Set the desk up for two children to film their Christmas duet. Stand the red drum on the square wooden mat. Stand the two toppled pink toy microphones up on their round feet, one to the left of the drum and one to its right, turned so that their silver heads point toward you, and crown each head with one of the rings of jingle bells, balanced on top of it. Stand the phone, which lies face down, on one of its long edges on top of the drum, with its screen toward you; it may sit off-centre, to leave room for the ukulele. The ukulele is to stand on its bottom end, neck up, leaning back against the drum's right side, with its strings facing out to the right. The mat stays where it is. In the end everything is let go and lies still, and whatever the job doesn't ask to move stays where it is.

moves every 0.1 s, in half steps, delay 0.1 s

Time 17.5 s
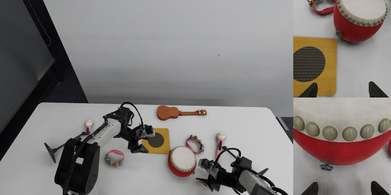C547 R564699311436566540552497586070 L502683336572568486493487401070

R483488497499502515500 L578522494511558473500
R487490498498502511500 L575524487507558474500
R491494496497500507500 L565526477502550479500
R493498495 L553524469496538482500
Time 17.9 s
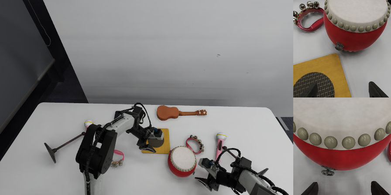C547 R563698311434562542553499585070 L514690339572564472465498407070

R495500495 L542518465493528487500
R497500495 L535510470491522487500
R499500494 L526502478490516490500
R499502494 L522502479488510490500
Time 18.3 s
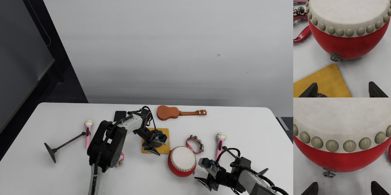C547 R562698311433561541552500585070 L520696337569562464451503413070

L518502476486508493500
L518502476486506493500
L518506476487504495500
L518506480489504494500
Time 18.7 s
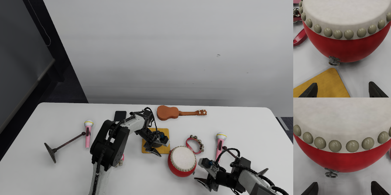C547 R562698310432561541552502585070 L522698336568562461449503414070

L518508480489502494500
L514510481487502495500
L511508482485500495500
L508506480485500495500
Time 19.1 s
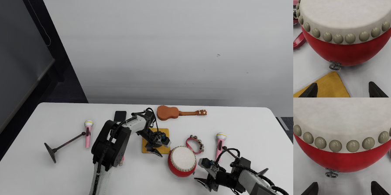C547 R562698310432561541552502585070 L524699336568562461447505415070

L506502480485500495500
L506502478483500495500
L506502478483500497500
L504502479485500497500
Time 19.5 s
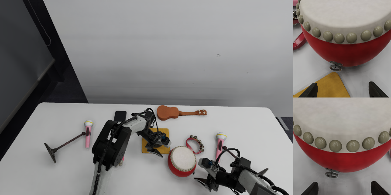C547 R562698310432561540552502585070 L524699336569561461447505415070

L501500484488500500500
L498498488492500500500
L496498493494500501500
L496498493
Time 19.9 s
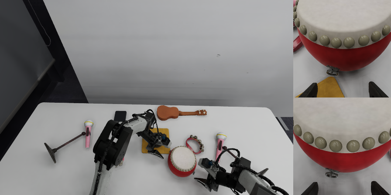C547 R562698310432561540552502585070 L525699334570558458447503415070

L497500495
hold
hold
hold
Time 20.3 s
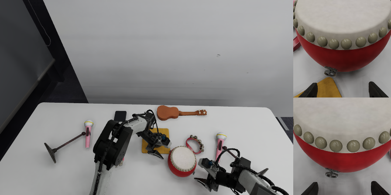C547 R562698310432561540552502585070 L525699333570557457447501415070

hold
R495504505502500502500 L504504497
R489506508503500504500 L509508494
R484510511505502505500 L514512491
R483512518507504507500 L521512494
R486508523508504509500 L523510501505500497500
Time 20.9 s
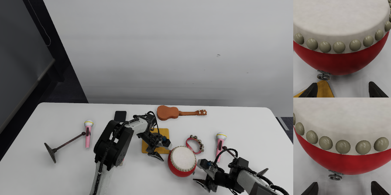C547 R560700309431561539551503586070 L525700330569557455447497415070

R490502529510506508500 L524508507509498496500
R486492533512504508500 L526504509509498494500
R482486532512504510500 L527502505509500494500
R480478533515504511500 L533492501508502490500
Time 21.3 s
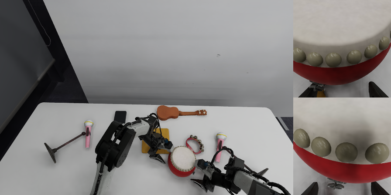C547 R558702310431561538551504586070 L527702328568557454447495415070

R482472530517504515500 L536486497505502487500
R481464528520500516500 L539480490502504481500
R479458529522498520500 L542474483502508479500
R477456527524496520500 L543472479501508477500
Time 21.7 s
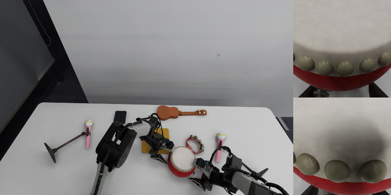C547 R556703311431561539553505585070 L529702328569557455448494415070

R477454527524494520500 L543470479501510477500
R477448527526492519500 L543462479501510475500
R477440527528492519500 L543454479503510475500
R477428527528492519500 L543442479503510475500
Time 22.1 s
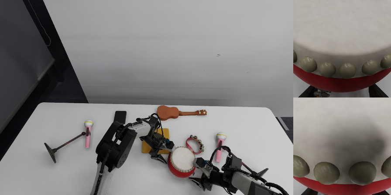C547 R556702312431560539553507584070 L529702328569556455449494414070

R477418529531492520500 L543430479503510475500
R474402532529490521500 L541410481503510473500
R471388539529488521500 L538390486503510473500
R456382556529482521500 L523378501505504473500
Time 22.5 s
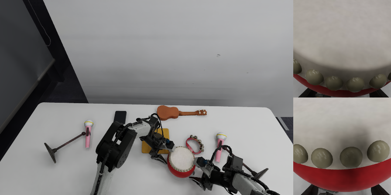C547 R556698312431560540553504584070 L529702328569556454449492414070

R442386567527476523500 L510368518507500472500
R427406580523472524500 L496378531508494470500
R422424587523472524500 L492392540510492467500
R431438580521476524500 L501404536512496467500
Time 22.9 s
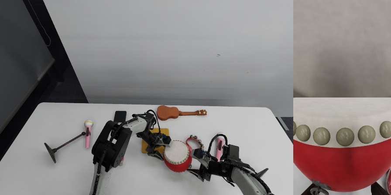C547 R551690319427558535545502589070 L523697331570557456454489412071

R435444583521480522500 L498408549514492467500
R437444592522480518500 L483416567516488470500
R447444590526484515500 L479428559516488476500
R447442603528484515500 L470436561514486481500
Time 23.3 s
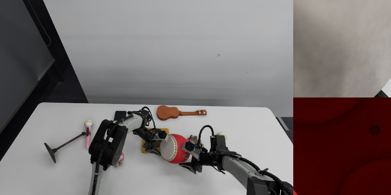C547 R541690326421556525534506594070 L520693337575553460458491410071

R441446600526482515500 L470440563516486480500
R447450590523484514500 L475444558517490482500
R440448594525484513500 L475448556515490483500
R440448588523484514500 L475452556515490485500
